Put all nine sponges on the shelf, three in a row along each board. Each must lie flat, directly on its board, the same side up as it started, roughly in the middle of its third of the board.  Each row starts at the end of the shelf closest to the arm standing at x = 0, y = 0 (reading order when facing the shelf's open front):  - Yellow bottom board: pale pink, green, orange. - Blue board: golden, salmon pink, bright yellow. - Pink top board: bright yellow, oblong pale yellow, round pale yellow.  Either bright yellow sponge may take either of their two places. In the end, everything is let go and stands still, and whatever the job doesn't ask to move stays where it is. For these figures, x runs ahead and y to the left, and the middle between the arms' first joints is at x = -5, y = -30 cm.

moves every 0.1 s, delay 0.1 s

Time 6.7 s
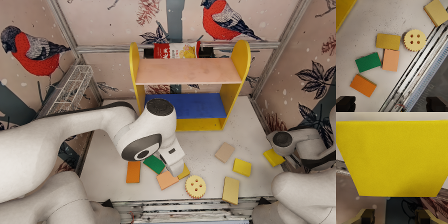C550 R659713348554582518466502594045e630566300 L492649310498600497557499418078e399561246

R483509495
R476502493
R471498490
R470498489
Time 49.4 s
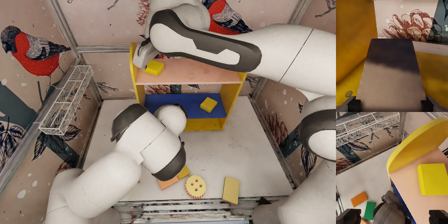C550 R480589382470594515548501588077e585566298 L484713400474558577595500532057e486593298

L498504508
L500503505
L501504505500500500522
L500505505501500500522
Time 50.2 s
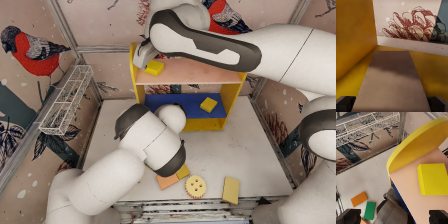C550 R480589382470594515548501588077e585566298 L483715404474558578595500532077e486597301

hold
hold
L502498496
L503497492
L506491480
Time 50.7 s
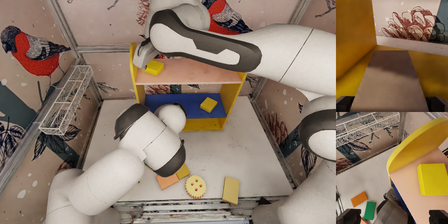C550 R480589382470594515548501588077e585566298 L483715403474558577595499532077e486596300

L508487472
L510483467
L508482469
L506483472500498501500
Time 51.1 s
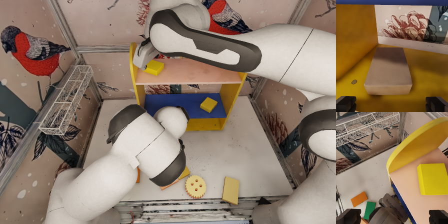C550 R480589382470594515548501588077e585566298 L488710392475558578595499531077e485588293

L506484471499494500500
L506485468498491500500
L506487469498491501500
L504490470497487500500
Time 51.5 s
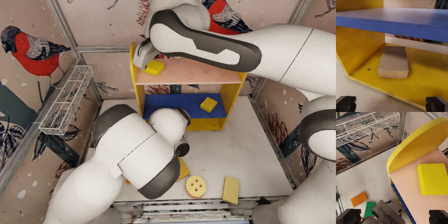C550 R480589382470594515548501588077e585566298 L491704380469559574592499539077e480580285

L504493471496483498500
L503495471495481498500
L503495473496482499500
L503497473496482499500
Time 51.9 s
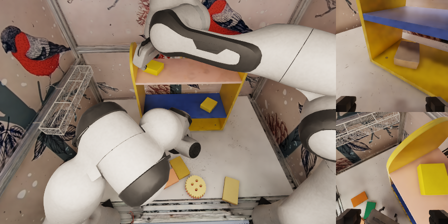C550 R480589382470594515548501588077e585566298 L493701368455564562580499560077e475574282

L504497474496482498500
L504496475496482497500
L503496475496482497500
L503496474496482497500
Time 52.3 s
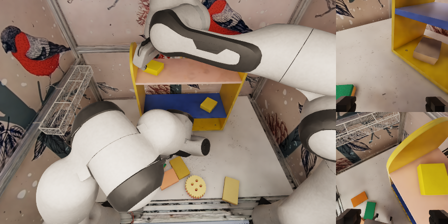C550 R480589382470594515548501588077e585566298 L494700357443569545561499579077e473572280

L504496474497482496500
L504496474498482496500
L503496474497482496500
L504496474497482496500
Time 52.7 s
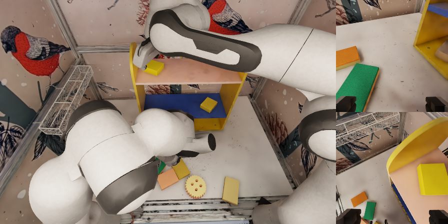C550 R480589382470594515548501588077e585566298 L496698347438574527538499592077e471570279

L505496475498482496500
L504497474499482496500
L504497473499483496500
L504497474499483496500
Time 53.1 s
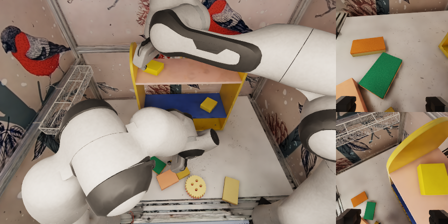C550 R480589382470594515548501588077e585566298 L498697336438578509513499599077e468568279

L504497474499482495500
L504499475499482495500
L503500475500482496500
L503504476500482496500
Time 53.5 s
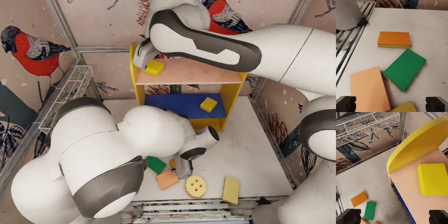C550 R480589382470594515548501588077e585566298 L500696326444582493486499599077e465566278

L503507479500485496500
L502506487500490497500
L501508493501493498500
L501509495501494498500
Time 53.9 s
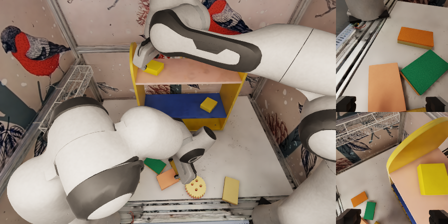C550 R480589382470594515548501588077e585566298 L501698320450585484468499595077e464565278

L500511495500495498500
L500509496500495499500
L501507498500495499500
L501508497500496499500
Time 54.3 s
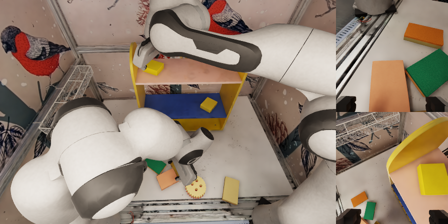C550 R480589382470594515548501588077e585566298 L502701318453586481461499592077e465566278

L501509497500496499500
L500507497500497499500
L500503498
hold
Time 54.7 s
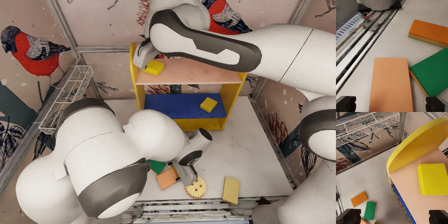C550 R480589382470594515548501588077e585566298 L502704317455587479457499590077e467567278

hold
hold
hold
hold
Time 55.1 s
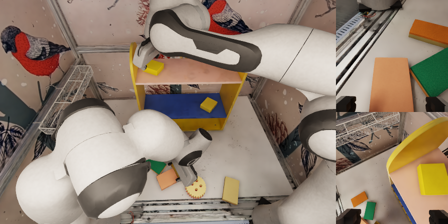C550 R480589382470594515548501588077e585566298 L502704317455587479456499590077e467567278

L499506499
L497511499500499500500
L495520499
L494525499500499500500
L494525498
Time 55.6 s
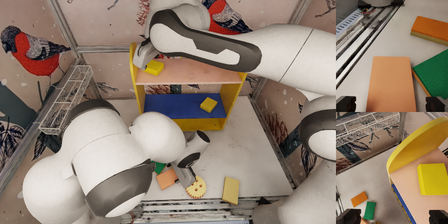C550 R480589382470594515548501588077e585566298 L500709317455587478455500590077e470569279

L494522498
L496517498
L496516498
L498510499500500500495
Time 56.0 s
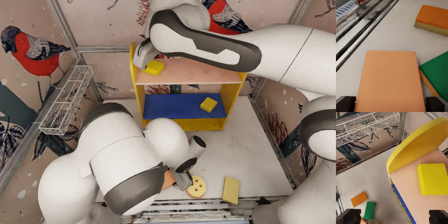C550 R480589382470594515548501588077e585566298 L498718316455587478455500589077e475573280

L499505500500500500495
L500501500500500500495
L500502500500500500495
L500502500500500500495
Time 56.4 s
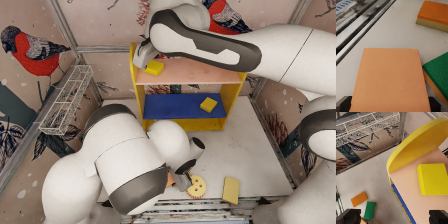C550 R480589382470594515548501588077e585566298 L497720315455587478455500589066e476574280

L500502500500500500495
L500497500500500500495
L500492500500500500495
L500481500500500500495
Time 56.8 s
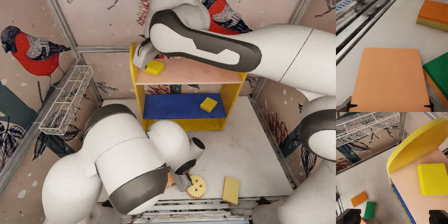C550 R480589382470594515548501588077e585566298 L497719315456587478455500589058e475574280

L499473501500500501495
L499465500500500501495
L498462500501500501508
L498476500
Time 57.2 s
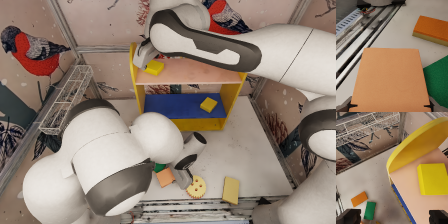C550 R480589382470594515548501588077e585566298 L498708315456587477455500589057e468568279

L498493500
L499505500
L501503500
L501498500
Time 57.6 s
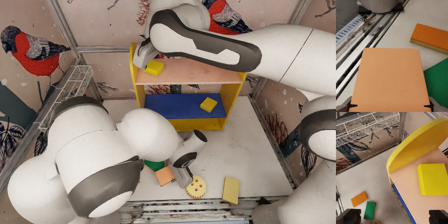C550 R480589382470594515548501588077e585566298 L497704315455587478455499589058e464565278

hold
hold
hold
hold
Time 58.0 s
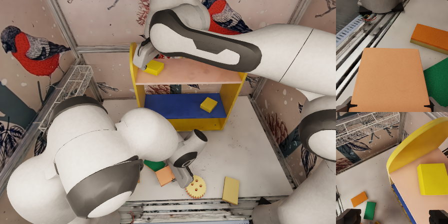C550 R480589382470594515548501588077e585566298 L497704315455587478455499589058e464565278

L500500501e501501500
L501501503499502499500e501501500
L502501505499504498500e501501500
L503502508499506496500e502501500
L503503510499508495500e502501499
L503503511499510494500e502501499
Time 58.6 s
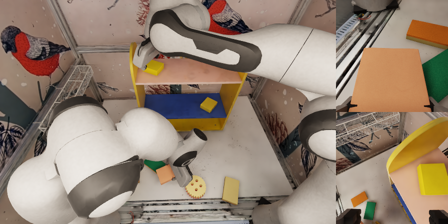C550 R480589382470594515548501588077e585566298 L498704318457588480461502592058e464565278

L504503512499511493500e502501498
L505502515499513493500e502501498
L505502517499515493500e503501498
L505501519500516492500e503501498
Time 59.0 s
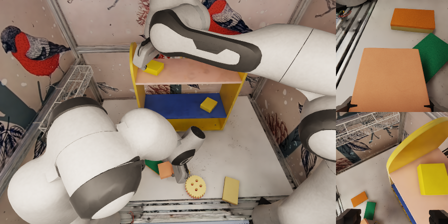C550 R480589382470594515548501588077e585566298 L500705323463592486480507598058e464565277

L505500520500517492500e503501497
L505499521501519492500e503501497
L506499522501520492500e503502497
L506497523502522493500e503501497
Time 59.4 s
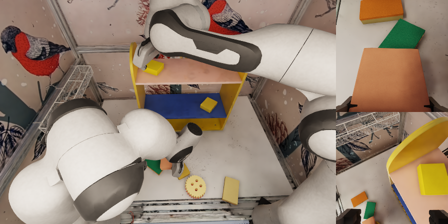C550 R480589382470594515548501588077e585566298 L502704332472596496508507599058e465566276

L505496524503522494500e503501497
L505494525504523494500e503501496
L505492525505524495500e503501496
L505490525505524495500e502501496
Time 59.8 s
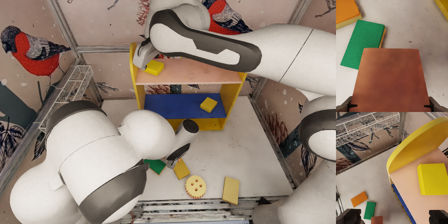C550 R480589382470594515548501588077e585566298 L505701342481598509542500591058e466566275

L505489526506525496500e502501496
L504488526507525498500e503501495
L503486525508524499500e503501495
L504484523509524500500e502501494
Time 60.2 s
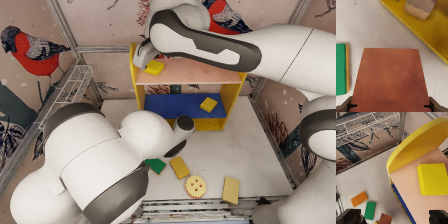C550 R480589382470594515548501588077e585566298 L507696353491597523573490568058e466566274

L503483523510524500500e501500495
L502482522510523501500e502501495
L502481521510522503500e502501495
L502481520510520503500e502500495
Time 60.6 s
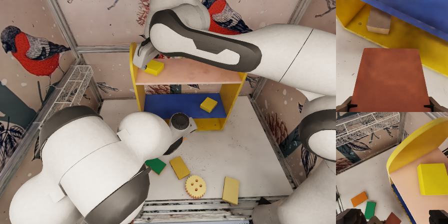C550 R480589382470594515548501588077e585566298 L509688363501593538592484536058e467566272

L502481518511519504500e502501496
L500481517511518504500e501500496
L501481515510517505500e501500495
L500482513509516505500e501500496
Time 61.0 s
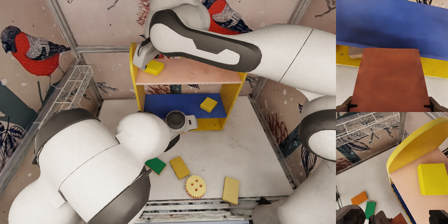C550 R480589382470594515548501588077e585566298 L510680370508586550599487506058e467566270

L500483512509514504500e501500495
L500484510509512504500e501500496
L499487508508510504500e501501496
L500488507506508504500e501500497
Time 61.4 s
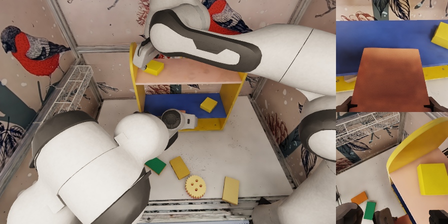C550 R480589382470594515548501588077e585566298 L510673375514580558599494485058e467566269

L500491506505506503500e501500498
L500493504504504502500e501501498
L500496502503503502500e501501498
Le501500499
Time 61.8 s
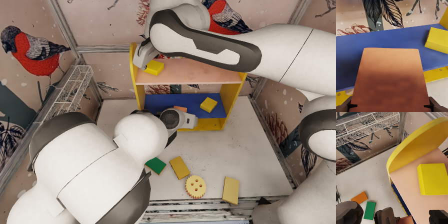C550 R480589382470594515548501588077e585566298 L511669377516577562597499476058e467566268

hold
hold
hold
hold
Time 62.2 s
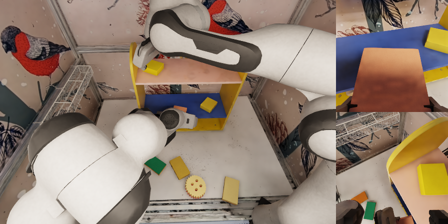C550 R480589382470594515548501588077e585566298 L510669377516577562597500475058e467566268

L502502506
L503503511
L506506524
L509509532
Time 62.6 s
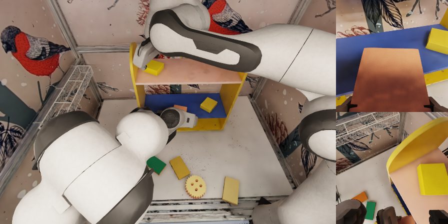C550 R480589382470594515548501588077e585566298 L511670380516577562597500476058e468567271

L508508525
L508507524
L510508525
L507507528
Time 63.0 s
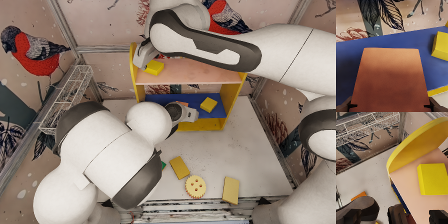C550 R480589382470594515548501588077e585566298 L514673390516576562597500476058e471570280

L508508528
L511508526
L507507524
L505506521
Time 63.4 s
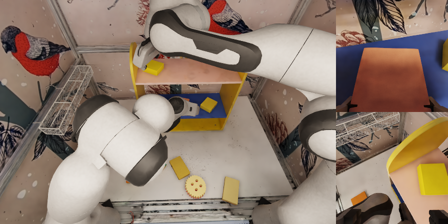C550 R480589382470594515548501588077e585566298 L516677402515576563597500476058e473575290

L507506514
L506507518
L503503511
L503502507
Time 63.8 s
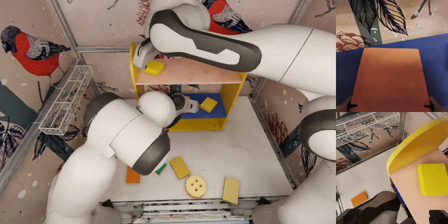C550 R480589382470594515548501588077e585566298 L518679408515576563597500476058e474579296

L503503507
L502505509
L502504509
L503502505
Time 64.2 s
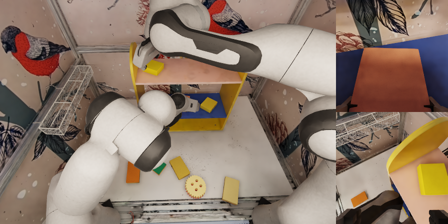C550 R480589382470594515548501588077e585566298 L518681411515577562597500476058e475581299

L502502505500500499521
L501504505500500500521
L502505506500500500512
L503502504
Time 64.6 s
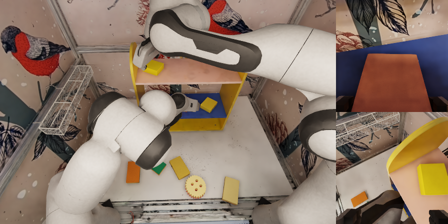C550 R480589382470594515548501588077e585566298 L519683412515577562597500476080e475582300

L502500503
L500498502
hold
hold
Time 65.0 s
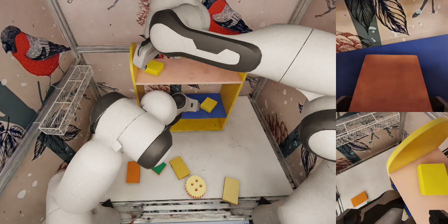C550 R480589382470594515548501588077e585566298 L519683413515576563597500476076e476583301

hold
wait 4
L499497496
L498494493
L495487481
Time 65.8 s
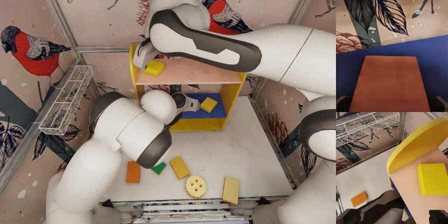C550 R480589382470594515548501588077e585566298 L519682413516577562597500476076e475582300

L492482473
L490484465
L489488465
L489492466
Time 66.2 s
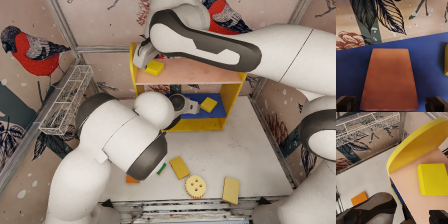C550 R480589382470594515548501588077e585566298 L517676402516577562597500475076e473575291

L494494480
L495498479500498500500
L495500474500496500500
L495501461500495500500
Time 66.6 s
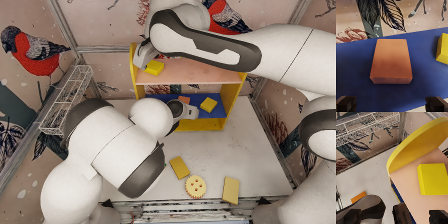C550 R480589382470594515548501588077e585566298 L514675392515577562597500477076e472572282

L497500475501497499500
L496503480501495500500
L496507477501492500500
L500510463501491500500
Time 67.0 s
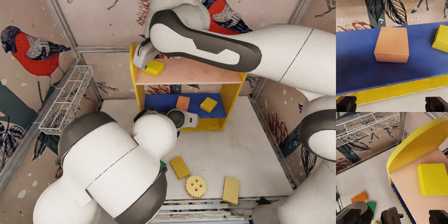C550 R480589382470594515548501588077e585566298 L513676380511577562599499484076e475571271

L501506476502495500500
L498506482501494500500
L498509478500491500500
L501514465501490501500
